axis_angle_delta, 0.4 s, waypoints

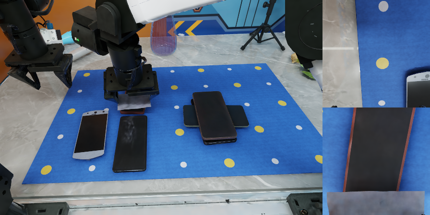R 274 96 58, 29 5 -96, 10 -99 -2, 78. L 285 289 106, 7 0 -100, 0 -100 0, 76. Camera -108 26 392, 72 0 -70, -3 -100 -3

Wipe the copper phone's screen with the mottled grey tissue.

right position: 0.4 0.4 -0.3; rotation: 0.16 -0.79 -0.60 2.9; gripper: 6.7
left position: 0.0 0.0 0.0; gripper: 7.5
